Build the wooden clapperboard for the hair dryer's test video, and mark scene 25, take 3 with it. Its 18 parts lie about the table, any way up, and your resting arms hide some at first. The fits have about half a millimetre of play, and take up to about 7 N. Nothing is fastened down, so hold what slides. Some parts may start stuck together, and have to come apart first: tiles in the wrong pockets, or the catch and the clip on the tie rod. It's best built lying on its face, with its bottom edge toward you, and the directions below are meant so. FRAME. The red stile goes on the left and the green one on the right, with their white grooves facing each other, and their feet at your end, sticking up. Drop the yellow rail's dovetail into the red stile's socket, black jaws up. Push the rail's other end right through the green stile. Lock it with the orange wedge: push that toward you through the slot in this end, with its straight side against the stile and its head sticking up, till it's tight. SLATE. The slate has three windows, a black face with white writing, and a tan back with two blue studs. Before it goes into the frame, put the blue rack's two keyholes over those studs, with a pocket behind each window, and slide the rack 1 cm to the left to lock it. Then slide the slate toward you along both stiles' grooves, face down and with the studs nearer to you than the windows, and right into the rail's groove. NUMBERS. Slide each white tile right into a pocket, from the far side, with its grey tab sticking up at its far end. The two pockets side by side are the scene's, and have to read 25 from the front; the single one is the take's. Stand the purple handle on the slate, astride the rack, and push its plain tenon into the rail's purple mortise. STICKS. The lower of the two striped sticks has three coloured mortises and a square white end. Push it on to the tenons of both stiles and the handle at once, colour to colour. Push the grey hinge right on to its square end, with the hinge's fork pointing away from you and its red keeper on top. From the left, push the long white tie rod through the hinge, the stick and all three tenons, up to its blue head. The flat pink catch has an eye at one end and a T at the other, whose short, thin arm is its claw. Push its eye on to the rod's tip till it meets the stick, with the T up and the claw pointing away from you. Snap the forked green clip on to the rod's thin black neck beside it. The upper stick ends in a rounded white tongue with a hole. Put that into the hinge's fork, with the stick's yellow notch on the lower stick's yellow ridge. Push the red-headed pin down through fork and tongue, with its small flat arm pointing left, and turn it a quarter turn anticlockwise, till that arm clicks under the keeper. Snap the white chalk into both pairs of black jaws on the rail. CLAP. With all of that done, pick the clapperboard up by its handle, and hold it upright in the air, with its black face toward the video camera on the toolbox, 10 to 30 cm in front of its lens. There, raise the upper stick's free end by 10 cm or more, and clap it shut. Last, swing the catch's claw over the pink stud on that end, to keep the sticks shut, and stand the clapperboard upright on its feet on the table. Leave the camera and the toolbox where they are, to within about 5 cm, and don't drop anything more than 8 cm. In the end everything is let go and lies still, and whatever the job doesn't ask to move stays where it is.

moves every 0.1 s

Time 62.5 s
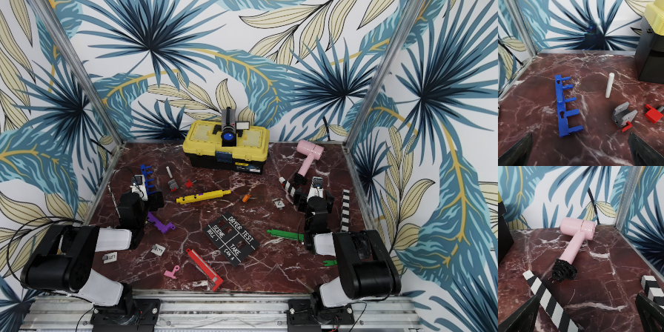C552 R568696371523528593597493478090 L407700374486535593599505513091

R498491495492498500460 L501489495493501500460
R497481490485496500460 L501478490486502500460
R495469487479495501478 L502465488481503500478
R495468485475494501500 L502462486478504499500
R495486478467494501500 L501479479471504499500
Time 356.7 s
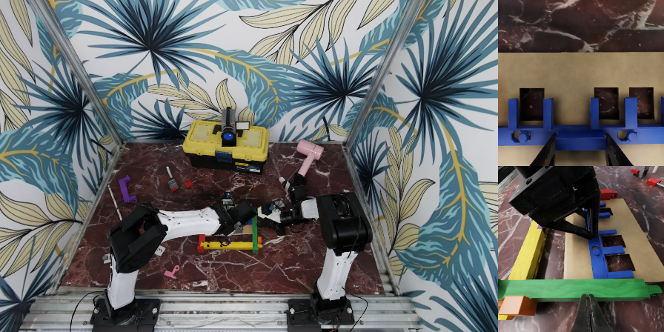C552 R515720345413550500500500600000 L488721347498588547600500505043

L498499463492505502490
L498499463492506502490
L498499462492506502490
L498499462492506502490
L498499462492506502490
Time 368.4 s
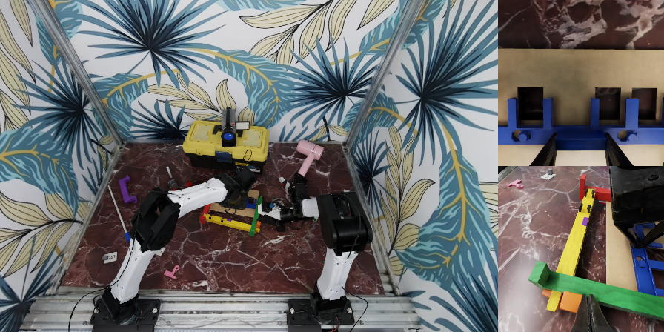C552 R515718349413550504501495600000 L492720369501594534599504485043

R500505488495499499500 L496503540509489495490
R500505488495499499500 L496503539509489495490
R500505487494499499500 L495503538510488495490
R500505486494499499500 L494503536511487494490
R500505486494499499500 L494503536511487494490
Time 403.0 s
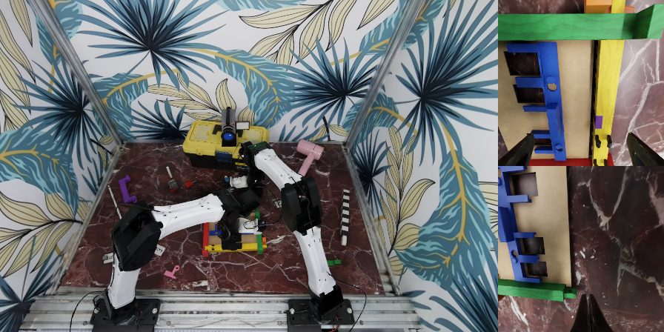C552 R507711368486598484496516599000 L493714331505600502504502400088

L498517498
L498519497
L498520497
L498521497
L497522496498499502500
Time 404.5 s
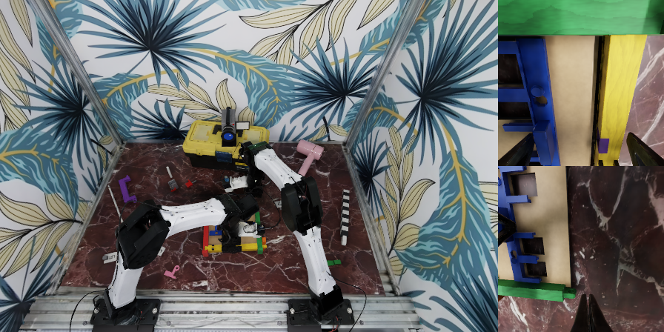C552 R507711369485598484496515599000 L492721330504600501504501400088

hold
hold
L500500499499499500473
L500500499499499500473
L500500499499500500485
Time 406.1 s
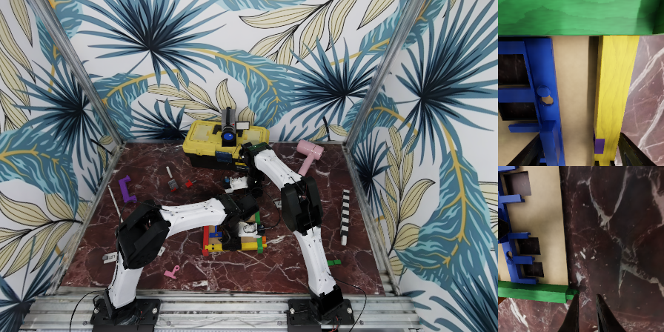C552 R508713367486598483499517599026 L492721330504600500505500400076

R520494501505522498540 L500497500500500500511
R520484508510525499525 L500496500
R519479512512527499518 L501491500
R518481511512527499506 L500486500
R518485511511528500500 L500477500
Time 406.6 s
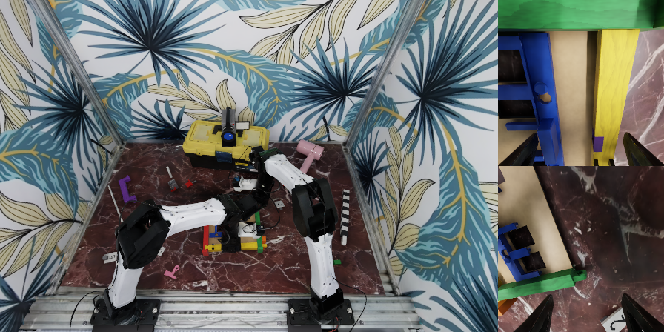C552 R516712365487599491528512595063 L491721329503600499505499400081

R519488509511528500500 L502469501
R519488510511528500500 L504461503
R518486511512528501500 L504456503503500497500
R518485512512528501500 L503462502503500497500
R518485511512529502500 L503470502502500497500
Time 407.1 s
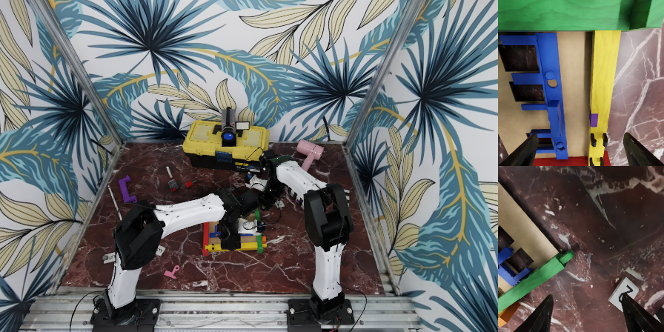C552 R525711364488599502558505581063 L491714330502600499505499400081

R518485511512529502500 L502479501502500498500
R518486510512529502500 L503483502502500497500
R518486511512528503500 L504483502503500497500
R518486511512528503500 L505484503503500497500
R518485511512528504500 L505484503503500497500
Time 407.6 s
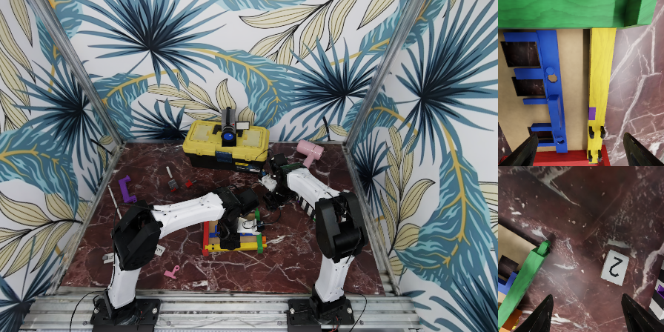C552 R532710362490599512581501558063 L491712330502600499505499400081

R517485511512528504500 L505487503502500497500
R517485511513528504500 L502493501
R517487512513529504500
R513495515512523504500 L500502499
R509501518510517503500 L500502499
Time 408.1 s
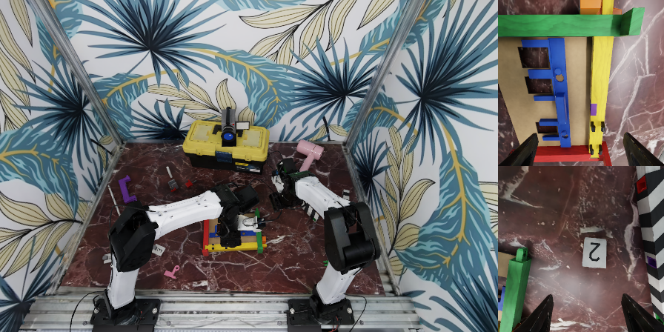C552 R539710361492597522595501531063 L492709330504600501505500400081

R505504519509512502500 L500502500
R502501517508508501500 L500502500
R501503516507505501500 L500502500
R501504515505503500500 L500502500
R501507514504502500500 L500502500
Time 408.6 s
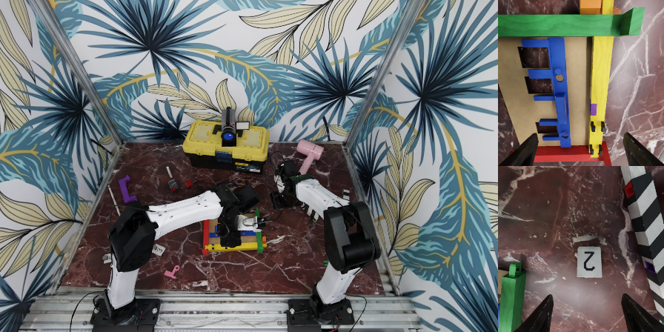C552 R539712364492596527597501525063 L492709330504600501505500400081

R501508513504502499500 L500502500
R501508512504502499500 L500502499
R500508512504502499500
R500506511503502499500
R501504510503502499500
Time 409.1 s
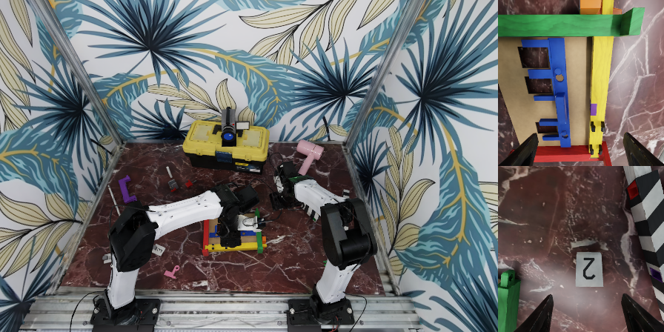C552 R539715365492596527597501524063 L492709330504600501505500400081

R501501509503501499500
R501500509504501499500
R501500508504501499500
R501500508503501499500
R501500507 L499502500
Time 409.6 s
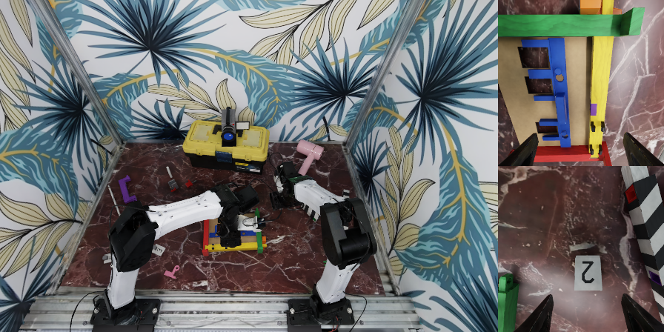C552 R539715366493595529597500524063 L492709330504600501505500400081

R501500505 L499502499
R500499504 L499502499
R500497503 L499502499
R500497502 L499502499
R499498502 L499502499
R499498502 L499502499
R499498502 L499502499
R500498502
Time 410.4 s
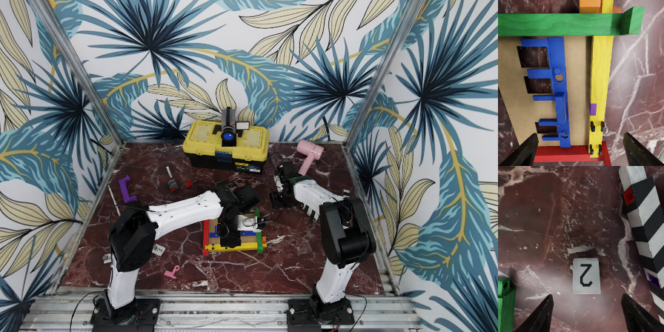C552 R539716367493595530597499523063 L492709330504600500505500400081

R500498501
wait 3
R499506502
R499512504
R499516506
R499513504
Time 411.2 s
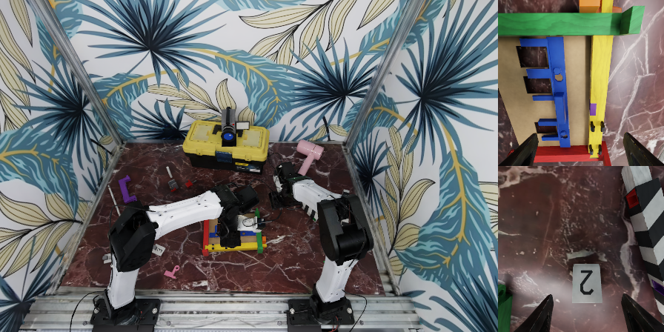C552 R539718368493595530597499523063 L492709330504600500505500400081

R500511503501501500500
R500509503
R500512502
R501515500
R501516499
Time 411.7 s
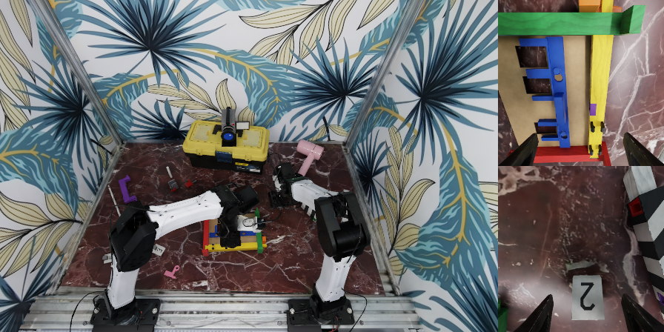C552 R538721371493595532597500523063 L492709330504600500505500400081

R501515498
R502512497
R502510496
R502508495
R503508494
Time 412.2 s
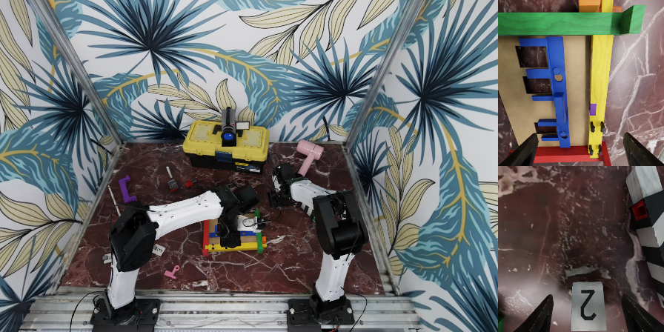C552 R538722372493594532597500523063 L492709330504600500505500400081

R503508493498501499460
R503508493498501499460
R502508494498501500475
R502507495498500500490
R502507494498500500490
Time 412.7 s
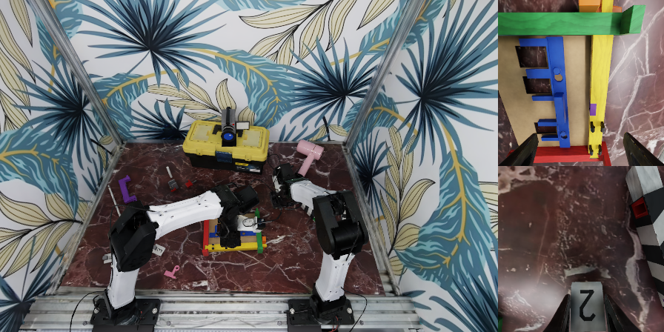C552 R538722372493594532598500522030 L492709330504600500505500400081

R502506495498500500490
R502507494
R502507494
R502507494
R502507494
R502507494
R502507495
R502507495
R502506494
R502506494
R502507494
R502506494
R502507494
R502507494
R501495494497500500490 L488492504501496499500
R500484493496501501490 L475485509501492497500
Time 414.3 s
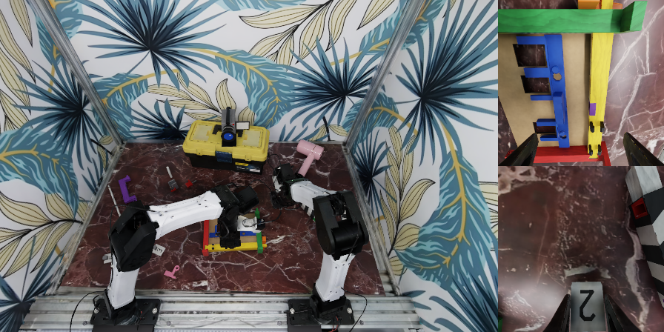C552 R538722372493594532598500522030 L490710330502600499506499400081

R500479492496501501490 L471481511501491496500
R495475490493504505490 L470468515504489493500
R490472490492506509490 L471462515505489491500
R487471493493507511490 L474466510504490492500
R485472491492508513490 L471468510503489493500
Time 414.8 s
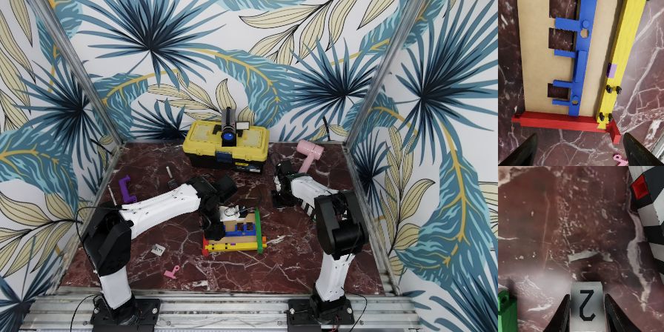C552 R538719368491597522599506515030 L477703335507600501520500402081

R483475488490510514490 L469468509503488493500
R484477489491509513490 L471471506502489494500
R482477488489510514490 L485475504505498490460
R481478486487512515490 L501481502507507486460
R480478485484514516490 L511486501509514482467
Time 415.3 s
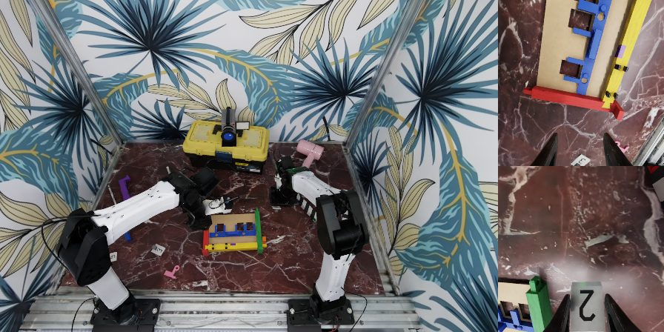C552 R533715364480597513598520500030 L469698336515599503527499404040

R479481483482515516490 L517485505512517479488
R479484481480515516490 L519482509515519478493
R480485479479515515490 L521480511517519478500
R480485479479515515490 L523479511518520478500
R480483480479515514490 L523479511519520478500
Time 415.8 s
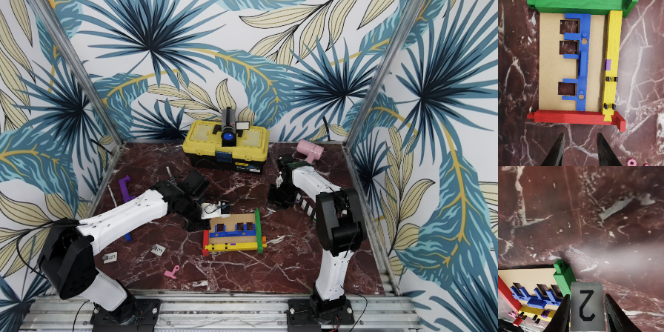C552 R527712359466594498592532476030 L472697335536593507509505400030

R480482481478516514490 L522478511520520479500
R480482481478516513490 L522477511521520479500
R481481481477516513490 L522475511523520479500
R481481480477516513490 L522475511524520479500
R482480481477516512490 L522474511524520480500
